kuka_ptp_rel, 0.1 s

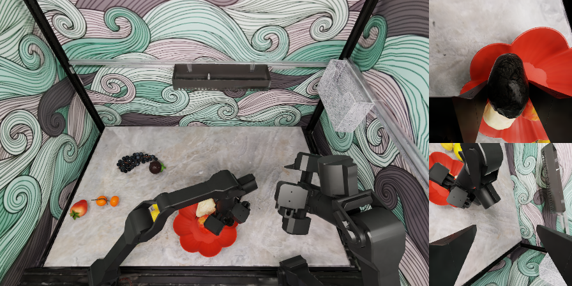R joints 16 51 94 -84 -5 -68, 164 -242 381, 70 29 -65, 71 -19 68, 86. L joints -63 131 119 -77 0 61, 204 -96 80, 0 -1 -100, -83 55 -1, 48. Camera -128 -56 894, 65 0 -76, -1 -100 0

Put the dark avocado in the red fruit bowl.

R: GRIP(85.5)
L: PTP_REL {A1 -0.09, A2 0.01, A3 -1.19, A4 1.20, A5 0.00, A6 -0.07}
L: GRIP(4.8)
